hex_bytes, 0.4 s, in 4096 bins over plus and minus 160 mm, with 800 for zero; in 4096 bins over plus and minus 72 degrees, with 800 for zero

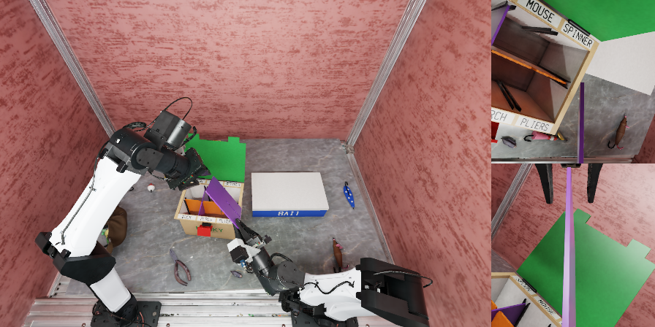R -18 634 302, -53 -26 80, 78 -53 34, 3. L -119 553 403, 42 85 31, 78 -52 35, 39. Camera 892, 1 77 63, 100 -1 0

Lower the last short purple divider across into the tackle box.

7F17E98008067F47F3FFF7DC83D92C7CE7D280D8EB
